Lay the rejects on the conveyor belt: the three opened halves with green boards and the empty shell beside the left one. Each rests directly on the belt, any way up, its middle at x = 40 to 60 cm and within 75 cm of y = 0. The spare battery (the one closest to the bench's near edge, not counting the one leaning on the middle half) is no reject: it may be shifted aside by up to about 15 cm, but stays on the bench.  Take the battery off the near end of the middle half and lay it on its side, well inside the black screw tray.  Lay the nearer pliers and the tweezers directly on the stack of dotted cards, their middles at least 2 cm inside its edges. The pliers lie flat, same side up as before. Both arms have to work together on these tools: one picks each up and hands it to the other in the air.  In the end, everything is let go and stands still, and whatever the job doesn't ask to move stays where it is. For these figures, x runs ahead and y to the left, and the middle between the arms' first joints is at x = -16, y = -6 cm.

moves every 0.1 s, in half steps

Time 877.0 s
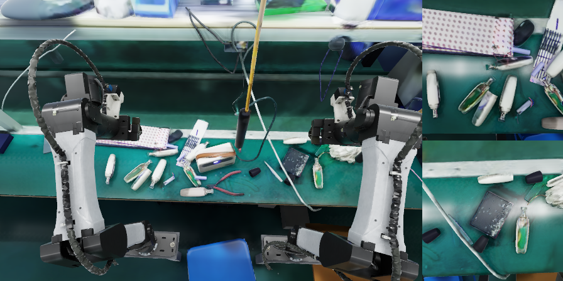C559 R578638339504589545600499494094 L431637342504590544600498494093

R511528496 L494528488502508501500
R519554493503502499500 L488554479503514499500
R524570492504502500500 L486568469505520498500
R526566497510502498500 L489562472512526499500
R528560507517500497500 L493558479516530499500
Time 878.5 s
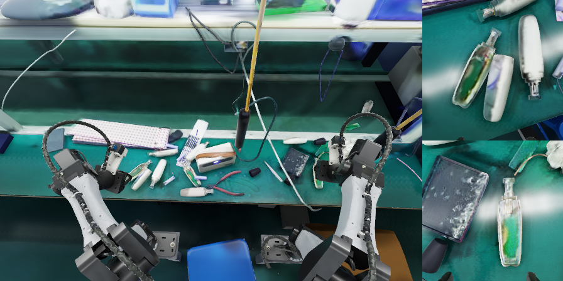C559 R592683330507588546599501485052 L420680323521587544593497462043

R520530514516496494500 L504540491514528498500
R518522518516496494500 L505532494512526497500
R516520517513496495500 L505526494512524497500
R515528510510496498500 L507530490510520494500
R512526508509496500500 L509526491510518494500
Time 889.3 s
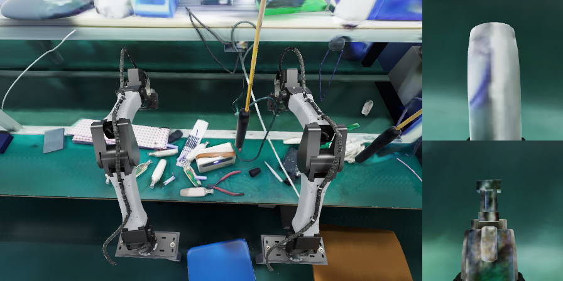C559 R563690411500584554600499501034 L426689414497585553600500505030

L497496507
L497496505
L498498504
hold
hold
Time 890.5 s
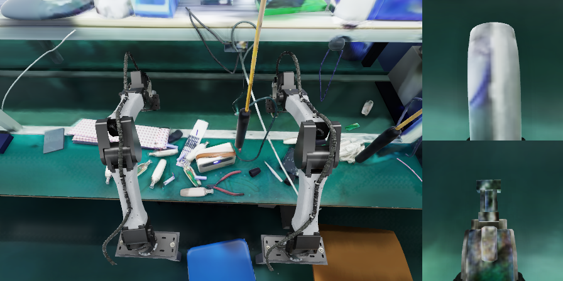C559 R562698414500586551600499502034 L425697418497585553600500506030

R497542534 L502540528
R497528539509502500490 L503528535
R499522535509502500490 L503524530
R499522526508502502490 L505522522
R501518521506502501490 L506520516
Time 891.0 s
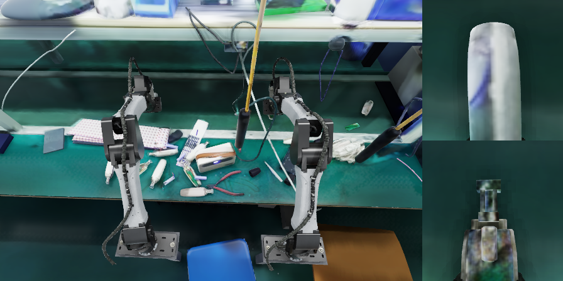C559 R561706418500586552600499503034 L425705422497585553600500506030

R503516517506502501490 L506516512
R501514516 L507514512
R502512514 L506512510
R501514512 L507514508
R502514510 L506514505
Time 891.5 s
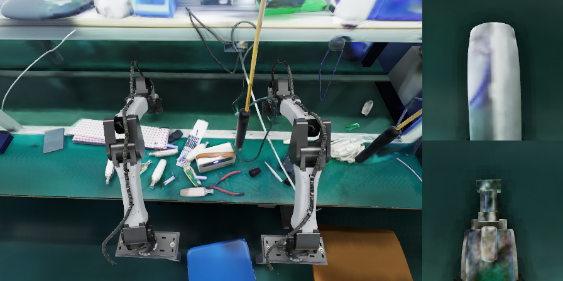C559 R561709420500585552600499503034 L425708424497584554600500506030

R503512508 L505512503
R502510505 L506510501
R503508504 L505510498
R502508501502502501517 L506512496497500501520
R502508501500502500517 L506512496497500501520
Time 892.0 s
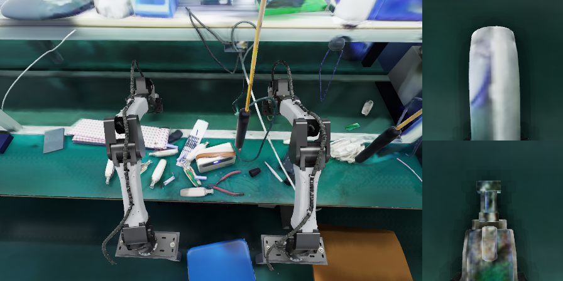C559 R561709421500584554600499503044 L425708425497583555600500506041

R503510499500502500512 L507512495496502500515
R504512497 L507512495
R502510496 L504508495
R503510495 L502504496
R501510494 L500502496
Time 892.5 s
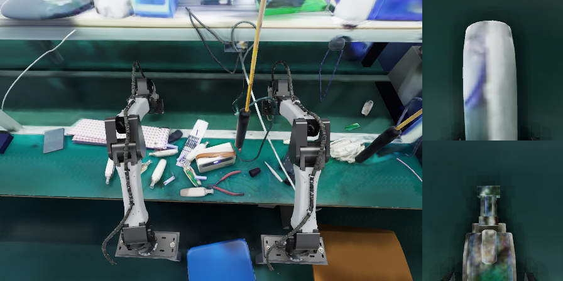C559 R561710421500584555600499503050 L426709424497584554600500506049

R501508494
R502504496
hold
hold
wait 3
R501476498 L499484497
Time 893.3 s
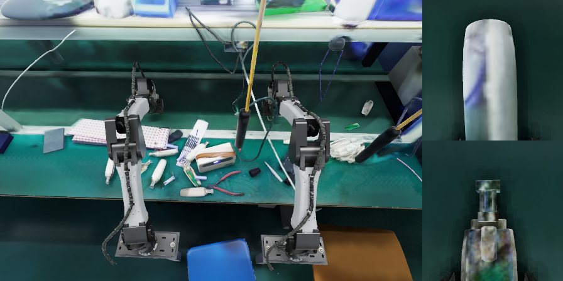C559 R561711421500584554600499502050 L426709424497584554600500506049

R501450498 L499468497
R503422490499498502500 L499452497500502500500
R505394485500496500500 L498440499504504500500
R509368482504494500500 L499428502508508502500
R507366490509494500500 L501426507511508501500
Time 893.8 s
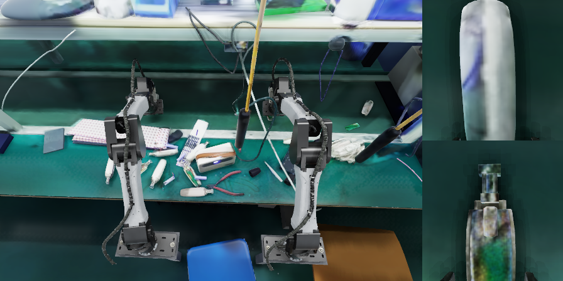C559 R561706417499587549600499503050 L426709421498588548600501504049

R511348468509490500500 L501392507513514500500
R519344442507488499500 L499362506516520499500
R524364418505488498500 L496358494518522500500
R525388407504488497500 L493368479518522500500
R520416408503488499500 L491390467513522500500
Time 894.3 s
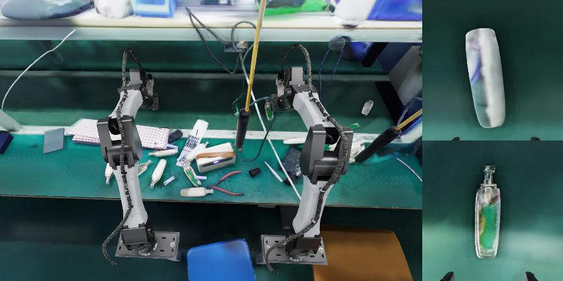C559 R564685405497586551600500507050 L426694419503586551600500494049

R512446433501490498500 L495426469509518500500
R511452432501490498500 L497448465507520499500
R512448428503490499500 L498456457507520499500
R515442414503488499500 L495450451508520497500
R514436434507490499500 L494440466512516499500
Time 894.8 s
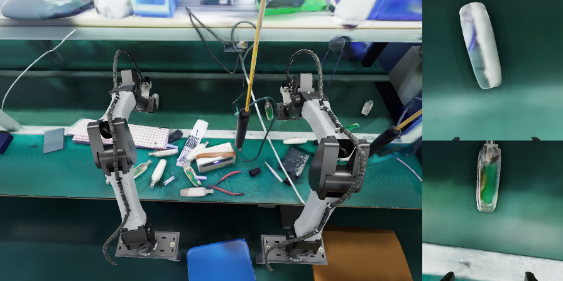C559 R566681391495588547599500510050 L425691411509587548599499483049

R512436435507490499500 L493440468516516499500
R506444427505490498500 L497450461513518500500
R506452410503488499500 L496460449512520499500
R506454427503490499500 L493456468516516499500
R502452428505490498500 L492458470518516500500
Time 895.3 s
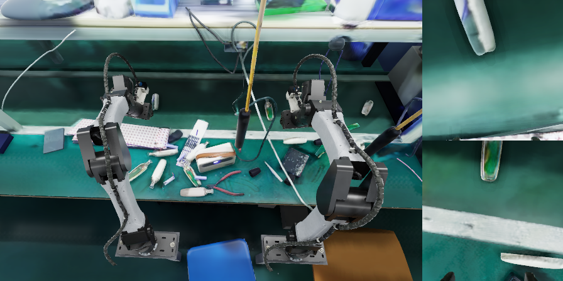C559 R567674378493587548599500514050 L423689401514588546597498475049

R494458424504488500500 L493460468518516500500
R490464406501486498500 L494464457518518500500
R492462425503488499500 L494462471518514500500
R486462427504482500500 L494460471518516500500
R480472422503478499500 L496462471518516500500
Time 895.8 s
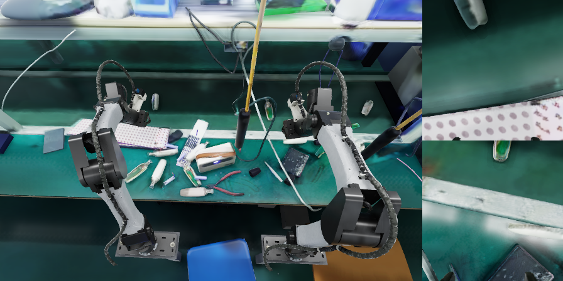C559 R565670364491587548598500520050 L422690392518587545595497468049

R474478406500474500500 L494468457516518499500
R478476425503478499500 L495468469516516499500
R473474427504476500500 L495468469518516500500
R464480423502476501500 L498470463517518502500
R457486410500472500500 L498474453515518501500
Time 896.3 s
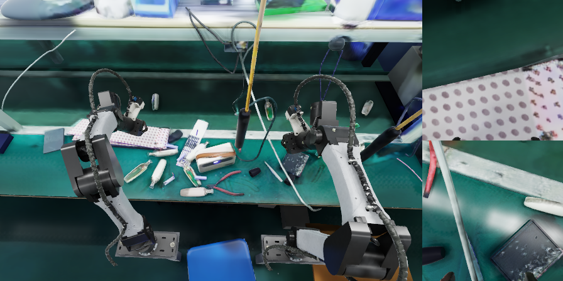C559 R561668350486587547595500530050 L420690382522587544592497461049

R462484426502476501500 L496468467515516501500
R460484427502476501474 L497470465516516499500
R457488424502476501474 L499476460514518498500
R449490411500474500486 L499482446512518497500
R460488427500478500500 L501478461512516499500
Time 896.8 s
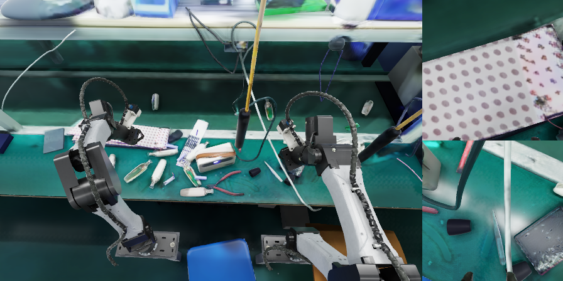C559 R553667336479587545591499542025 L418690373525586544589497454049

R456490430500478500500 L502478459512516499500
R452496428500478500500 L504480455512518499500
R442500417497476501500 L501484443510518498500
R461494434500484500500 L502482454510516498500
R459496442500486500500 L505482453511518496500
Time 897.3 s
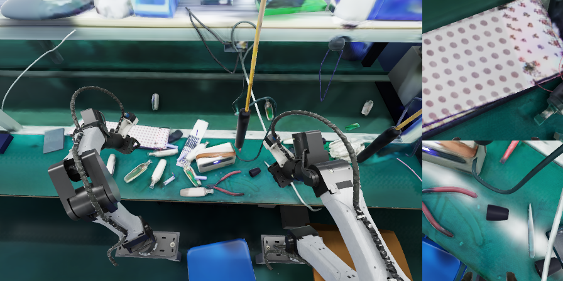C559 R543665324472586543583499556025 L416691364528586542585498448049

R453502446499484497500 L505484449511520496500
R440504440498478495500 L504488437511520496500
R437504447501474489500 L502490426510522498500
R436506458503472484500 L504490418510526498500
R458504476504482487500 L508488437511522496500
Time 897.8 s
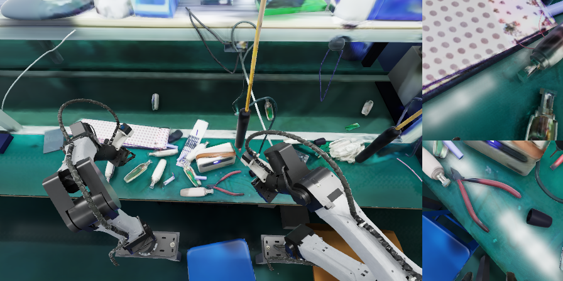C559 R528667312467588534567496575025 L413691352532586541580498440049

R457504493505482485500 L507490435511524496500
R447498503508480484500 L510492429509526495500
R449490504510480489500 L510492438509522495500
R438486513512478493500 L511490436509522495500
R433486519514476494500 L513492435509524495500
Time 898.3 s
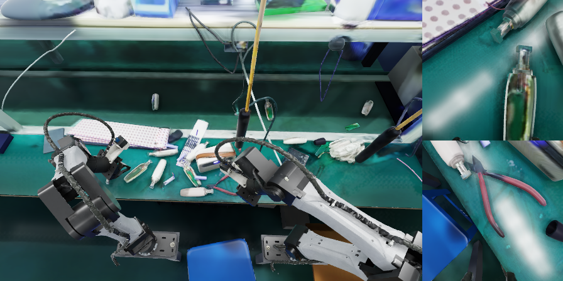C559 R518673310475593526554491584025 L411693340536585537573499432049

R431480520516474494500 L513492435509520495500
R422490524514468494500 L517490455509516495500
R424496530513466491500 L522488477509512495500
R435494529512468493500 L521486493509508495500
R435502533512464493500 L520486496507504495500
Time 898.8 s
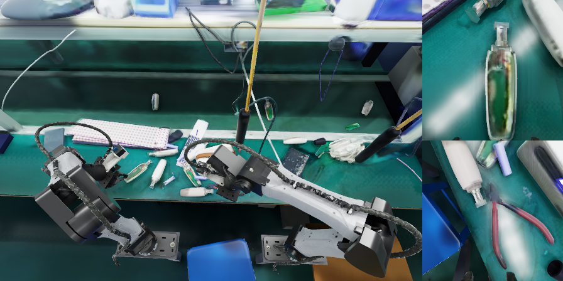C559 R504678314478595523536486592025 L411693334539585535568499427049

R435508538513460491500 L518486495507502495500
R443504535512464493500 L517486497507500495500
R443514539512462493500 L515488496507500495500
R451514541512462493500 L510492498
R452514544512462493500 L504496500
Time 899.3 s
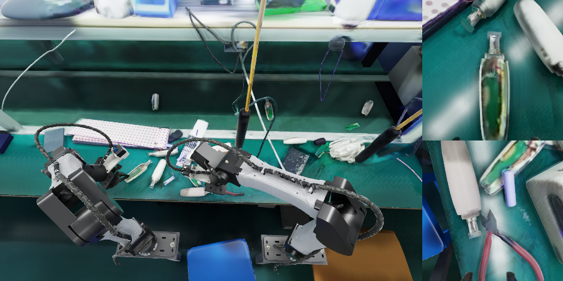C559 R495686319482596520516482597025 L413691333541583538567500426049

R462512542510466494500
R469506536509470495500
R477500533508476497500
R481496531507480499500
R484494528507484499500
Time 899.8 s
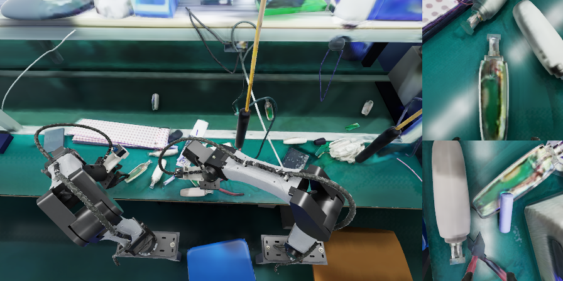C559 R490692324485597519500481598025 L413691334541583538567500426049

R488492525507486499500
R489490523506486501500
R489490523506488501500
R489492523504488500500
R490490522504490500500
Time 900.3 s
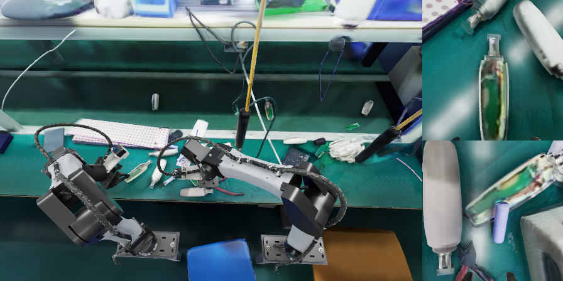C559 R489695326485597519494480598025 L413691334541583538567500426049

R494486517504492500500
R496482513504494502500
R497480512504496502500
R497480512
R497480510
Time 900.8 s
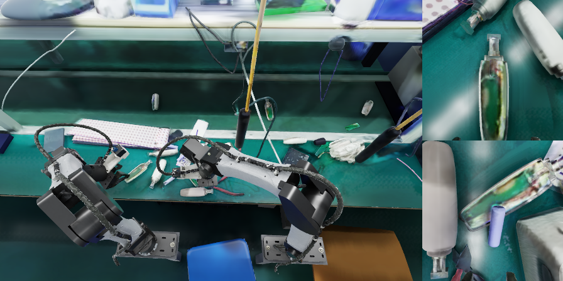C559 R488694328485597520492479597025 L413691334541583538567500426049

R500484509
R503492504
R505496498
R504498497
hold
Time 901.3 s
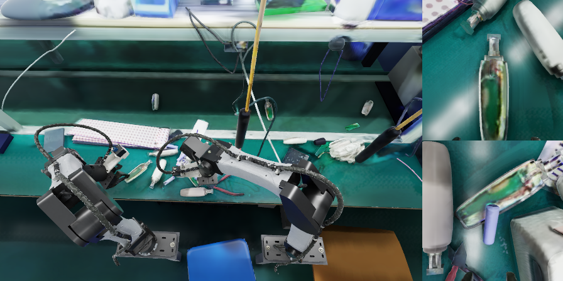C559 R488693328485597520491478597025 L413691334541583538567500426049

hold
hold
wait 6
R497516510504498502500 L512524512
R498532519504496502500 L525546527
R498544523505494503500 L530558534
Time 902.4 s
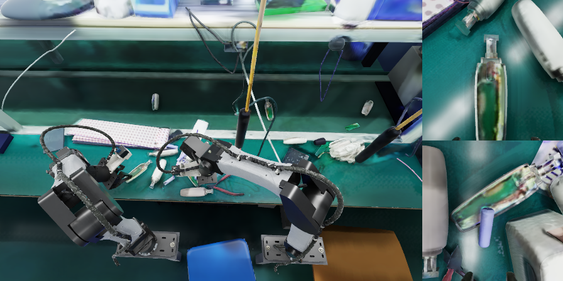C559 R487693330482596522491476597025 L416695334542583537567500426049

R504564515 L519556534
R505576504 L501548525
R503566499 L493536519
R501558498 L496532513
R500548500 L497530510
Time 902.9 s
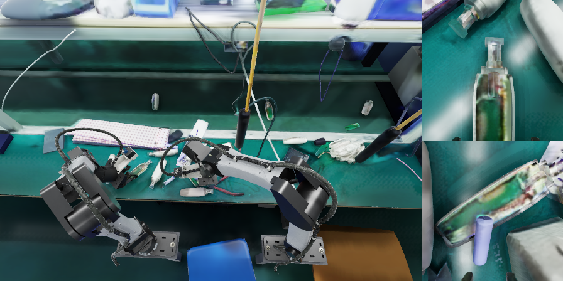C559 R487701332482596523490475596025 L417702337541583538568501427049

R503548499 L501532507
R504544495 L502524505
R507544495495500496500 L502522505
R508542493495500496500 L504522506
R510546494495500496500 L505526504
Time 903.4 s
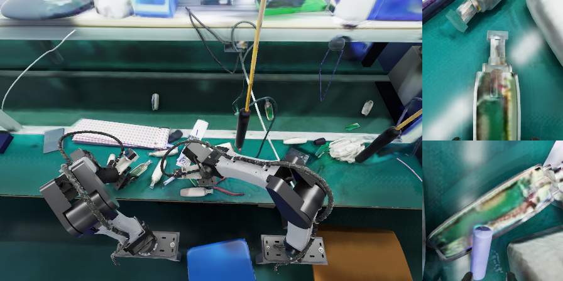C559 R486704332481595524490474596025 L417705338540583539568501427049

R511548492496500494500 L505526504
R511544492496500494500 L505522504
R511538492495500496500 L503518504
R511532492 L505514503
R511530492 L505512503
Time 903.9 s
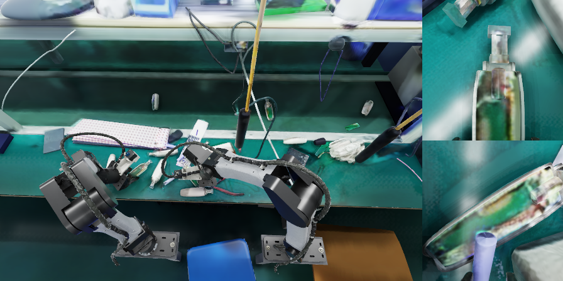C559 R486707332481595523490474596025 L417707338540583539568502427049

R511530492496500494500 L506512501
R511530490496500494500 L506510501
R511526492495500496500 L506510501
R507514495 L504508500
R503504499 L503506499
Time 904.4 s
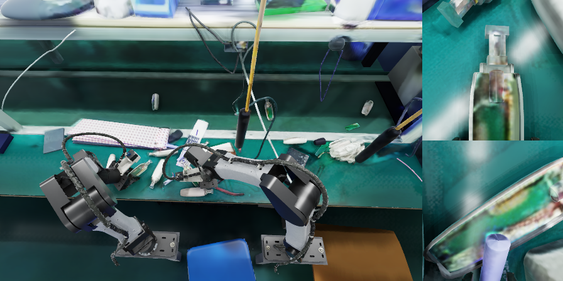C559 R488710331483596522489476596024 L417708338541583538568501426049

R503504499
R503504499
R503504499
R504504497
R504504497
R504504497
R504504497
R504504497
R504504497
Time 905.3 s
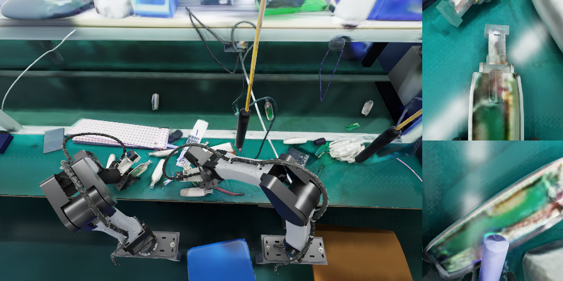C559 R487710332483596522489476596024 L417708338541583538568500426049

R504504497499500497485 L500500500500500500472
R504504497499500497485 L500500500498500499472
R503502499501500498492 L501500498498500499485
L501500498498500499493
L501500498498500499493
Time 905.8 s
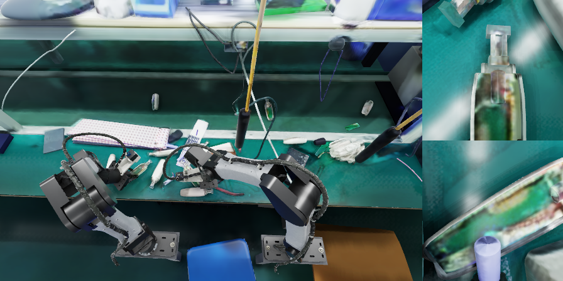C559 R488710331483596522489476597013 L417708338541583539568501427029

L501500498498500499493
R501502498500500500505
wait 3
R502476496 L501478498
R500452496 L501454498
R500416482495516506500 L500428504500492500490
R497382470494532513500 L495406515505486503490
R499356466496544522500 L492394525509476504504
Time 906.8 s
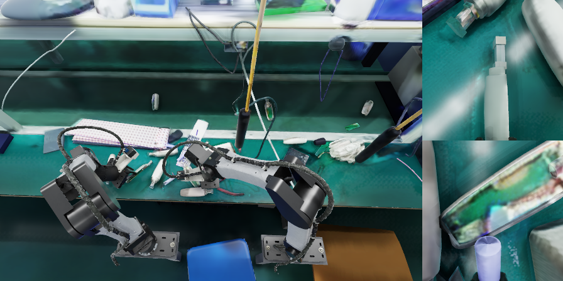C559 R490704329486597520496480598013 L418700338540584537570498429019

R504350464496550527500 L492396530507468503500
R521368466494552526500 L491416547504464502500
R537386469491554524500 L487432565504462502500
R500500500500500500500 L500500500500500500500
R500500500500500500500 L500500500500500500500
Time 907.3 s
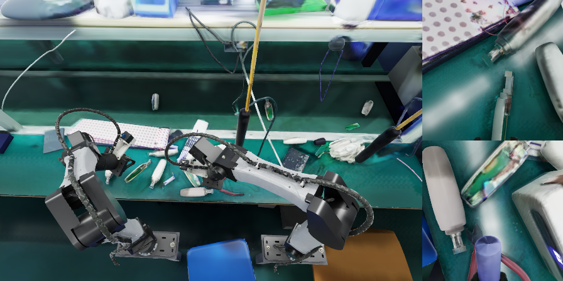C559 R493688324481596522519482597013 L418691343535585540579496438021

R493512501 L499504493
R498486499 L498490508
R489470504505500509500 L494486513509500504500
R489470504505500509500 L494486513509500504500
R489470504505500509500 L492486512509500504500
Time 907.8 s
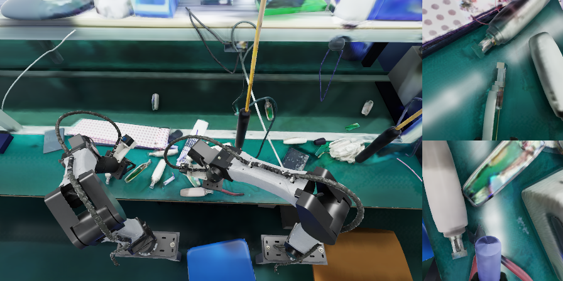C559 R494692324484597520517483597013 L419692341537585538578493438021

R489470504505500509500 L489498510517512506528
R489470504505500509500 L486508506522522509528
R491474505505500507500 L487524505523524507515
R491482505504500506500 L493538501520520505500
R494490504 L498544504516514503500
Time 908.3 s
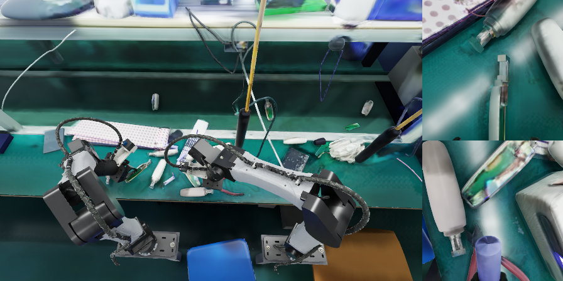C559 R493689324482596522517481597013 L418697340537584539573499431048

R495494502 L498538508514510502500
R495496502 L494524513514506502500
R497498501 L494518513513504500500
L495516511512502499500
L497518510510502498500
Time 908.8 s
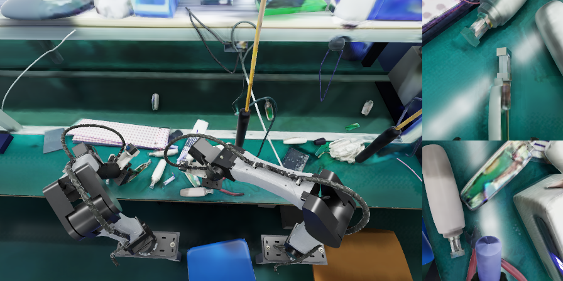C559 R493688324481596522518481597013 L418702341538584539571501430048

L498514508510502498500
L498512508510502498500
L499512506510502498500
L499514506510502498500
L500514504508502497500
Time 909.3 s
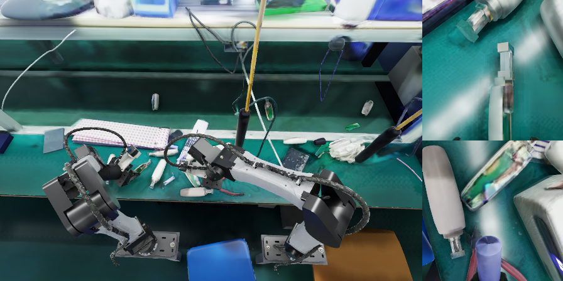C559 R492688324481596522517481597013 L417705341538584540571502429048

L499508506507502499500
L499504506507502499500
L500500504508500497500
L501500503508500497500
L503500504508500497500
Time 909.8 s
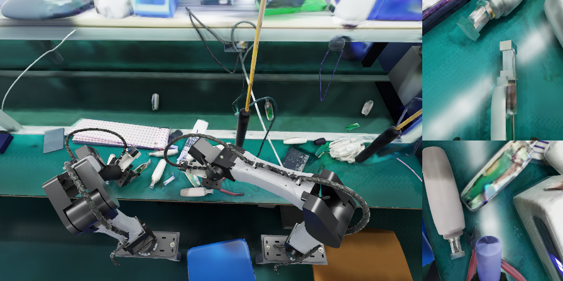C559 R492688325480595522518481597013 L417706341537584540571502429048

L501500503508502497500
L500498504507502499500
L500498504
hold
hold
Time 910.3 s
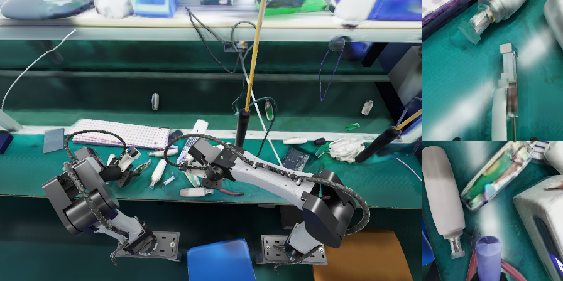C559 R492688324480596522518481597013 L417706342538582543570504429048

hold
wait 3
L503504495497500496500
L506508492
L510510489496500494500
L508508488496500494460
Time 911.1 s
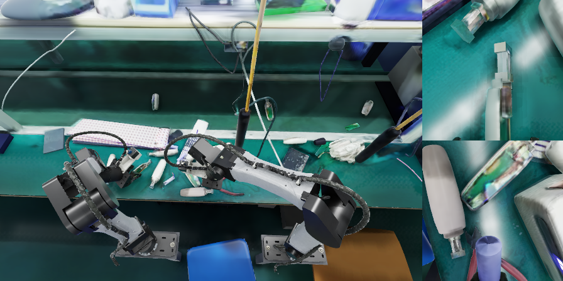C559 R492688324481596522517481597013 L418707341540582542570503429039

L503504495497500496460
L502502496499500497477
L502502496498500499490
L501502498498500499490
L501502498498500499490
L501502498
L502502496
L502502496
L501502498
hold
L501502498
L501502498
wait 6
R527480495497516505500 L499476497
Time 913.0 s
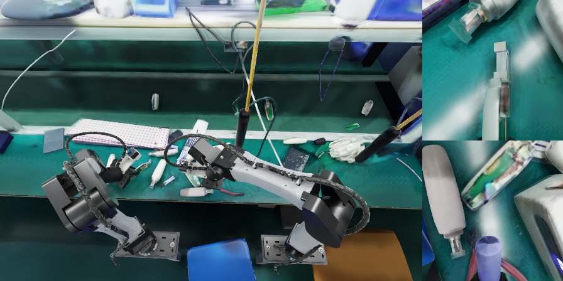C559 R493688324481596522518481597013 L419707340541581542570501429017

R553460488495530511500 L499448497
R575444483490542515500 L498416504499488502490
R586436484489550519500 L491388518504476506490
R586450484485550517500 L486388542505464507490
R586466482481550515500 L485402559503458504490
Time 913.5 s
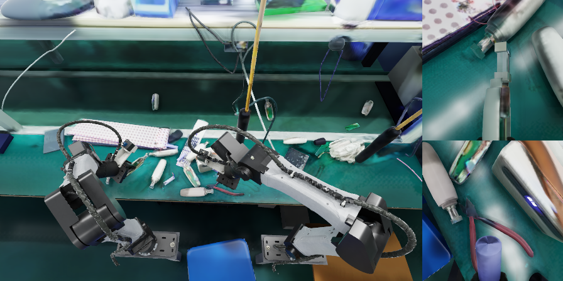C559 R506676323474593527543486589013 L419694342537582544576500435017

R563484484482536509500 L486436551500466500490
R559490484482534509500 L480452564500464500490
R558490486484534510500 L478460578504462502490
R559490488485532508500 L477464584505466504490
R568486493487528505500 L473470593508466506490
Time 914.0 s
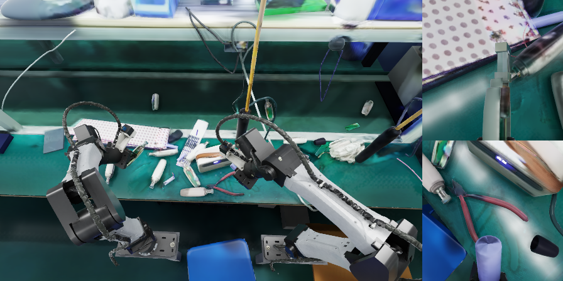C559 R518671322473592527563496578013 L419690352531584544586495449017

R574488494487524500500 L466470599510464507490
R585490494485524495500 L464470607512464508490
R562492492487516494500 L467468586514472509490
R561492494487510494500 L467466586515472510490
R567490499489510495500 L468466589516472508490
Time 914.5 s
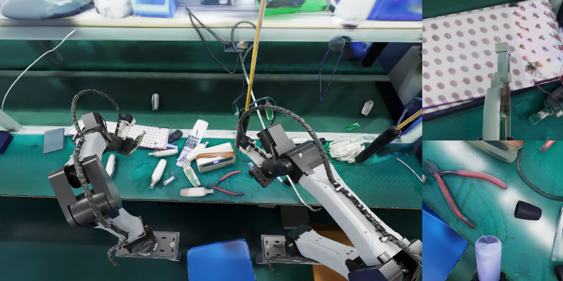C559 R533670322479595524575500566013 L416691364524586546593494463017

R581486506489514495500 L469466605516470508490
R561484503494508495500 L472464591516474508490
R558488504494504495500 L470462590516472508490
R565492507493504497500 L470462594516472508490
R582494510491508496500 L469462607516470508490
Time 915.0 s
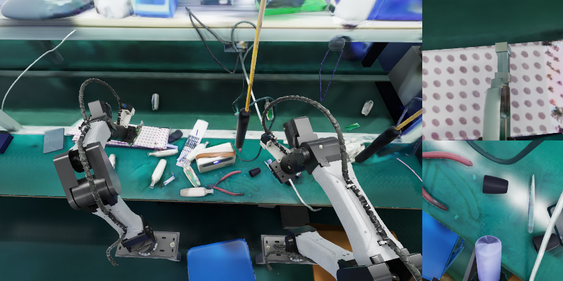C559 R548669324484596522583500556013 L414692377517587547597495475017

R560494509493504497500 L475464590516474508490
R554500513491502496500 L474462587516472508490
R558504517491504496500 L472460591516470508490
R575506525489510495500 L469460605516470508490
R559502520491506496500 L474462585516474508490
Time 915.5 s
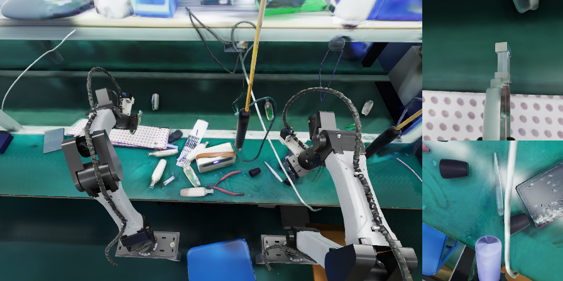C559 R562670327489598519588501547013 L411692391509587549599496488017

R553510528489504495500 L476466582514474507490
R554516535486506491500 L477466584513470506490
R567526546481510489500 L475464603514468507490
R552520536485508490500 L480464579513474506490
R541526544485506490500 L480474570511474505490
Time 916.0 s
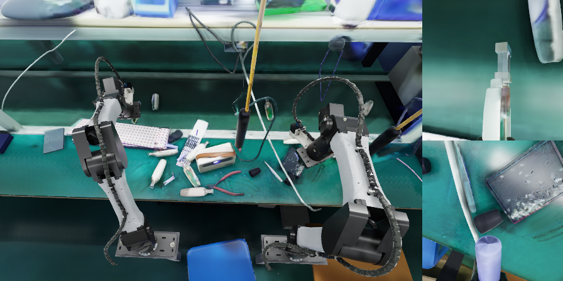C559 R572675333493599510591502541013 L409693404501587549600498501017

R533532551481506489500 L478480569511472505490
R538544565476508486500 L476484586513470506490
R535562561476510486500 L482498584513474504490
R529570551477512487500 L483506576513476504490
R521568544482510487500 L484508566513480504490
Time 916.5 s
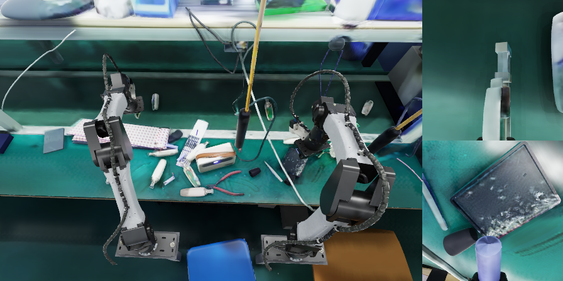C559 R578686344499600496593502537013 L408699415496588548599498512017

R514568536486506489500 L483508558513484506490
R508566528491504491500 L486504553515488505490
R507562519492504494500 L488498548515490505490
R504554511492502494500 L490490544517492506490
R501552503491502496500 L489482546521494508490
